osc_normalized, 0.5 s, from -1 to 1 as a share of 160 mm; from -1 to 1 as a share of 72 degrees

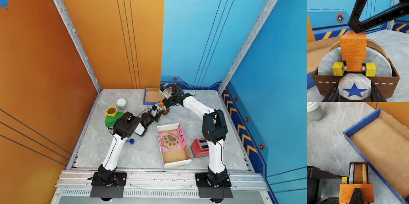R 501 -27 135, 46 54 -70, 75 -66 -3, 0. L 477 1 55, 78 -62 -6, -62 -78 0, 42. Camera -123 40 882, 64 1 -77, 1 -100 0

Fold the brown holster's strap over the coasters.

[-0.005, 0.025, -0.231, 0.000, -0.007, 0.006, 1.00, 0.000, 0.000, 0.000, 0.000, 0.000, 0.000, 1.00]
